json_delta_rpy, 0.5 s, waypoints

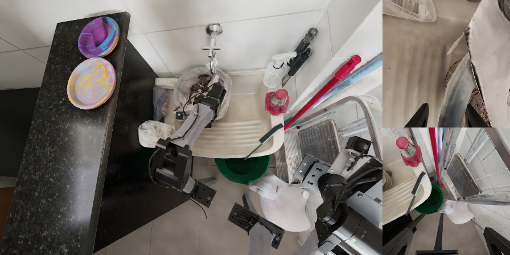R 269 -192 512, 47 -1 -88, 1 -100 1, 92. L 293 254 267, -8 44 -90, 88 46 15, 45. Camera 156 3 1080, 10 31 -95, 46 -86 -23

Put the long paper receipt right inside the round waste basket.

{"right": {"position": {"x": 0.0, "y": 0.0, "z": 0.1}}, "left": {"position": {"x": -4.6, "y": -18.6, "z": 47.6}, "rotation": {"roll": -8.0, "pitch": -7.4, "yaw": -7.0}, "grip": 0.50}}
